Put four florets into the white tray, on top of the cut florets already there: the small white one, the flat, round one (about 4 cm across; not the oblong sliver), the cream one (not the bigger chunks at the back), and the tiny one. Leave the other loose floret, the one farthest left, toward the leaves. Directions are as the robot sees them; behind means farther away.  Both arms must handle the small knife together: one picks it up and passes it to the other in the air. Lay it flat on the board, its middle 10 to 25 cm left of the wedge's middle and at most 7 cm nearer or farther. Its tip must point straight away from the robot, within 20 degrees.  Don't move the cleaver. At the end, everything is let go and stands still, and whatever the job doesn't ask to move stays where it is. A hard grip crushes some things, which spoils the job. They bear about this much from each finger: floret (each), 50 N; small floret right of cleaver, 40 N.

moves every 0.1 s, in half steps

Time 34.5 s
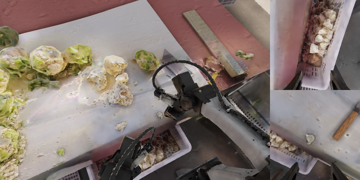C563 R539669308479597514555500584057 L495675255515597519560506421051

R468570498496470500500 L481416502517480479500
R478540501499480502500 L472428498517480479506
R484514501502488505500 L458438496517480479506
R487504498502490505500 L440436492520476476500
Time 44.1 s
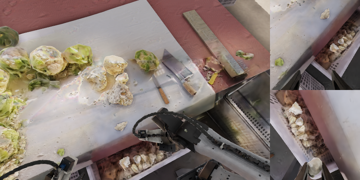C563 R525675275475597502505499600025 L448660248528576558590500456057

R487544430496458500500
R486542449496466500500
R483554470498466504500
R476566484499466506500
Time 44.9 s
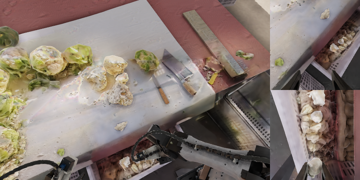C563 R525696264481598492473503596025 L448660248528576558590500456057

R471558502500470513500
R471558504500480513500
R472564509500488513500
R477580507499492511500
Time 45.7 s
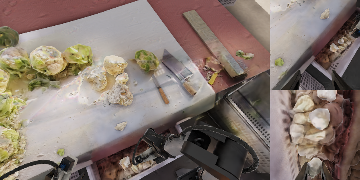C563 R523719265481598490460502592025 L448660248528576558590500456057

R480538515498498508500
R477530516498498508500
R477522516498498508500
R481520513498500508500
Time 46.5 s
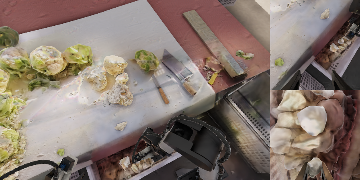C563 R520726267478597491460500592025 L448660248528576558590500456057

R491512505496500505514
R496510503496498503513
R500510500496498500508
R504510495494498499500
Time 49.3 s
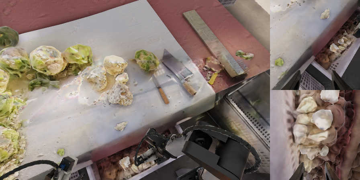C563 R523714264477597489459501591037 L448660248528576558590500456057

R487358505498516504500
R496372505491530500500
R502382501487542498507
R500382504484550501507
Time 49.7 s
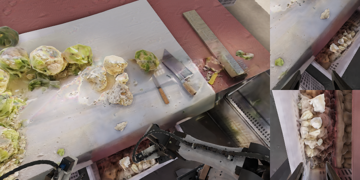C563 R522695264475596490470502595042 L448660248528576558590500456057

R493380510484554506507
R488380516485558508500
R483388523486558511505
R479394530485558513500
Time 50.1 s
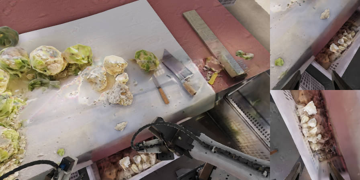C563 R523680267473596491497508600049 L448660248528576558590500456057

R475406544487558514506
R470414554488558516500
R463426569490556517506
R457436581490556517500
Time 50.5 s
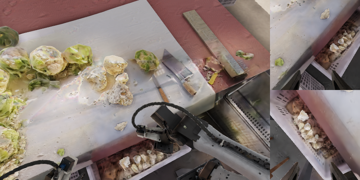C563 R522671275470595493525515596056 L448660248528576558590500456057

R451450590491552518506
R448456597493550519500
R453462580498540519500
R451462585501538521500
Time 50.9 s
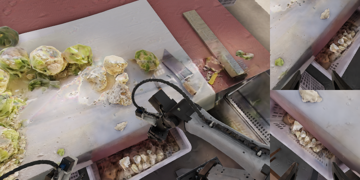C563 R519670285470595493547521586061 L448660248528576558590500456057

R449460593503540521500
R448458592505536522500
R446458601507538523507
R445458602505540522507
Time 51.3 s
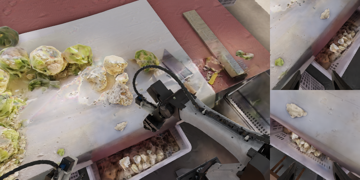C563 R516669295468595496562525575066 L448660248528576558590500456057

R448458595508536521500
R448458601508538521500
R449458604506542520500
R451458599507536519500
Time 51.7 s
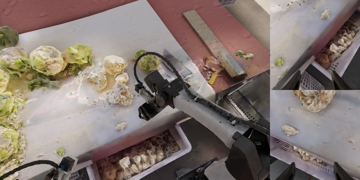C563 R512669305466594499573527563067 L448660248528577558590500456057

R453460604507540519507
R455460605507542519507
R459460596507538519500
R458462599508540517500
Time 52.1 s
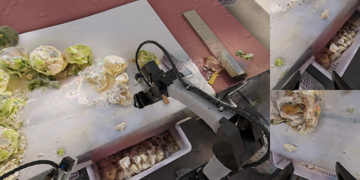C563 R508668317464593502583530548074 L448660248528577558590500456057

R453462604506542516500
R456462594507536514500
R457468597505540513507
R459472596503546512507
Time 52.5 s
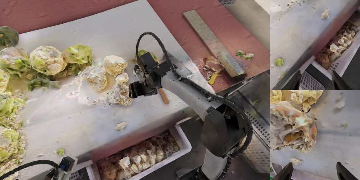C563 R502668329463593506589534530079 L448660248528577558590500456057

R461472588506540512500
R459476587506540512500
R459476582505540509500
R454474584506538510500
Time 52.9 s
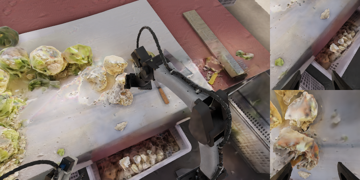C563 R497670339463592510593536512080 L448660248528577558590500456057

R466474563509528509500
R472474551507526508508
R471472548509524509508
R464472554511522510500
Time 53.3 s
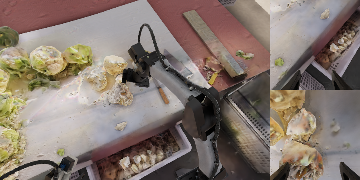C563 R495670343464593512593536500088 L448660248528577558590500456057

R466476548509518509500
R467476542509514509500
R469474538511514510500
R470472536512512508500
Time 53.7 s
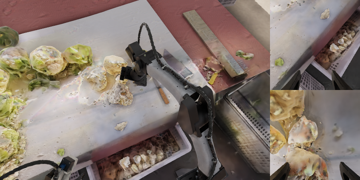C563 R493672347465593513593536493088 L448660248528577558590500456057

R469470538512512508500
R468470540514510509500
R476470533512508508500
R481472526512506508500
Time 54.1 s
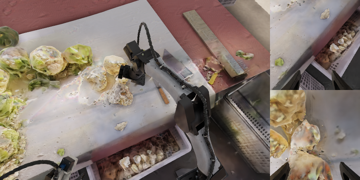C563 R491672349465593514592536488088 L448660248528577558590500456057

R481468526514504507500
R481468526514502507500
R481468526514502507500
R478468527515502509500
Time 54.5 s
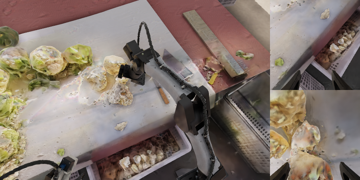C563 R491671349465593515592537488088 L448660248528577558590500456057

R481472522514502509500
R485480517511502505500
R491482515509500504500
R495484511507500503500
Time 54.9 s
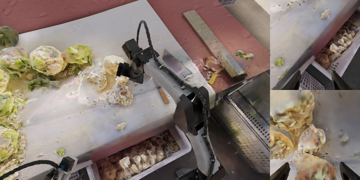C563 R489669351464591519591539489088 L448660248528577558590500456057

R497492507
R501496503
hold
R504498497
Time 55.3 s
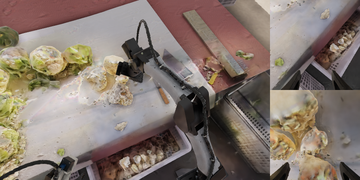C563 R488669352463590520591540489088 L448660248528577558590500456057

R504498497
R504498497
R504498497
R504498497
R504498497
hold
R503496499
R501496498
R501496498
R500494500
R500494500
R500492500
R484518506506500496500
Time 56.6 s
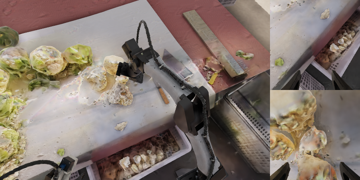C563 R488669352463591520591539489088 L448660248528577558590500456057

R470544512511500490500
R458562518515498487500
R455586521510498489500
R461608526504500491500
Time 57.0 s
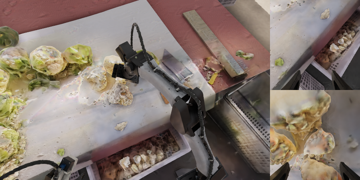C563 R483673353466591525593537494088 L448660248528577558590500456057

R477600529501502494500
R484578525
R487546523501502498495
R488530521503502499495
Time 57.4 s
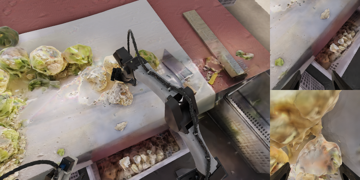C563 R481681354468591525594535494086 L448660248528577558590500456057

R493530514501502498492
R497540507497502496492
R497542505497502496492
R497542505496502498492
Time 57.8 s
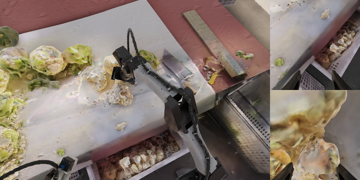C563 R481680356468591527594535494074 L448660248528577558590500456057

R498538504496502498492
R498524504498502499492
R496508503500500500492
R500506500500500500492
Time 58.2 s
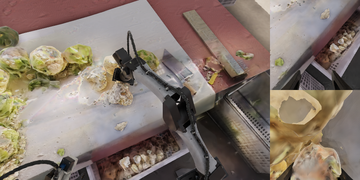C563 R480684356468591526594535493066 L448660248528577558590500456057

R500506500500500500492
R501506498498500499495
R501506498498500499495
R514500504498500499506
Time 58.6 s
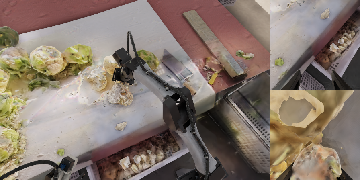C563 R480684356468591526594535493066 L448660248528577558590500456057

R528494511
R545476508
R566460509
R598426500
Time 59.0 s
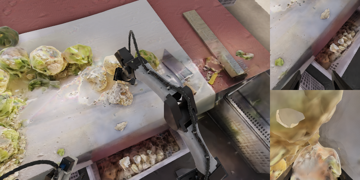C563 R481684357467591525593536493066 L448660248528577558590500456057

R621392491
R592394488
R542402491508494502500
R510430489509492504500
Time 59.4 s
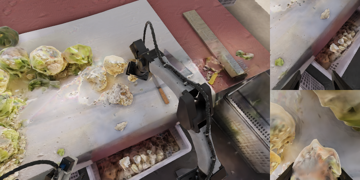C563 R498675359471592526593533488066 L448660248528577558590500456057

R496458480504490502500
R496462480502492501500
R496456485504492502500
R497456488505494503500
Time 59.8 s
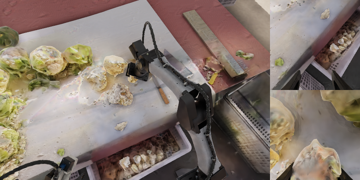C563 R498675357471593524594532489066 L448660248528577558590500456057

R496458494505496504500
R497474496
hold
R501512498
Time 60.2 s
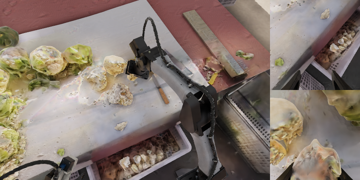C563 R498668356469591527594534492066 L448660248528577558590500456057

R500512500
R501512503
R501512503
R501512503
R501512503
R501510503
R501510503
R499510502
R514488471502484496500
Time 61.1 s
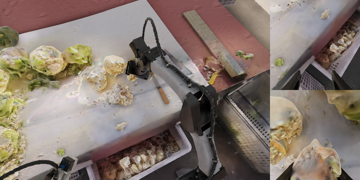C563 R498669356469591526594534493066 L448660248528577558590500456057

R526466439506468496500
R538450419509456495500
R533418421517452501500
R520408443522456506500
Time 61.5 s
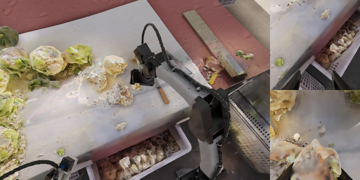C563 R503670344470594517595529507066 L448660248528577558590500456057

R521428441520458505500
R527452433517456501500
R529468430512460499500
R529468430513458500500
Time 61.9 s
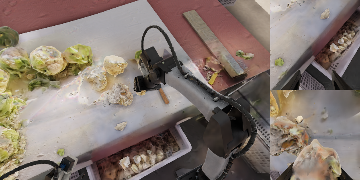C563 R508663332467593515591528529066 L448660248528577558590500456057

R530466428516458503500
R531470426514460502500
R531472426514458502500
R528472427516456503500
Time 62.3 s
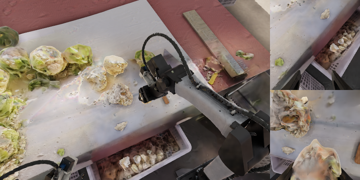C563 R513662321465593512584525547066 L448660248528577558590500456057

R530480428514458502500
R530480423513458502500
R530480421513456502500
R530484421511458501500
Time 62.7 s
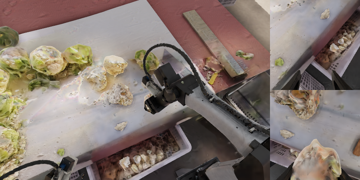C563 R519661310464593510574522564066 L448660248528577558590500456057

R534486414509458500500
R536490411507458499500
R535492412505460498500
R535494408505456498500
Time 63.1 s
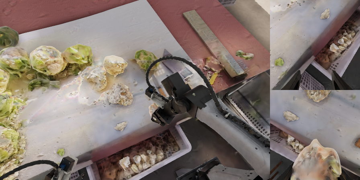C563 R524659299464593507561518577066 L448660248528577558590500456057

R535498403505454498500
R532500409504458497500
R535508408504454497500
R535518408504450495500
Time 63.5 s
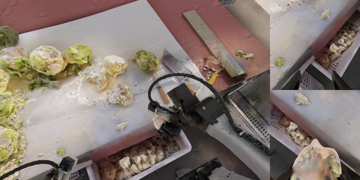C563 R529660287465594504544513589066 L448660248528577558590500456057

R529520425502460496500
R526532431502456496500
R524542436504452495500
R524564434506444496500
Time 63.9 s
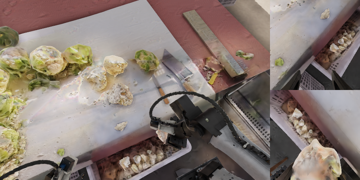C563 R534666277469595497525511596066 L448660248528577558590500456057

R519572445510442498500
R510552469511456501500
R501556485511458501500
R498564495513458502500
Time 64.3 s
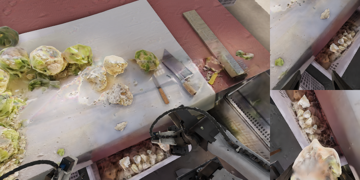C563 R536674272471595493505509599066 L448660248528577558590500456057

R501570494509462500500
R503578493510460498500
R500578500513458500500
R499578502513460500500
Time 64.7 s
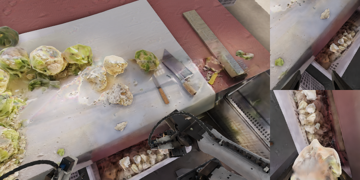C563 R536688270475596489484508598066 L448660248528577558590500456057

R499582502513458500500
R497584505515458501500
R497580505513460500500
R496580509513470502500
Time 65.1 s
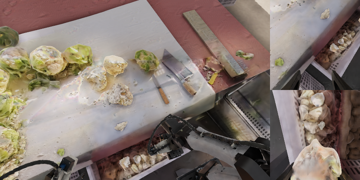C563 R537702270479597486466506594066 L448660248528577558590500456057

R493582514512482503500
R493584514509490504500
R494568513509494504500
R491556518511496505500
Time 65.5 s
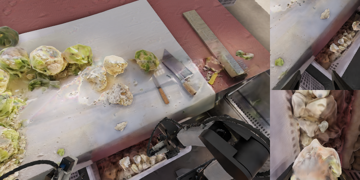C563 R536715271480597486461505592066 L448660248528577558590500456057

R491546520511498505500
R496544514507498503500
R498536508
R498528508
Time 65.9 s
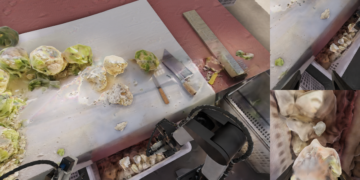C563 R535722272479597488460503592066 L448660248528577558590500456057

R498522508
R498518508
R500516504
R503516504
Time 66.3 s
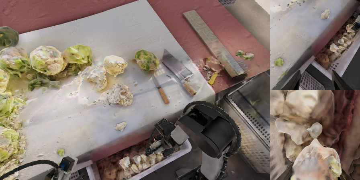C563 R534726274478597490459500591066 L448660248528577558590500456057

R504518500
R507514499
R508508497499502497514
R509502495499502497513
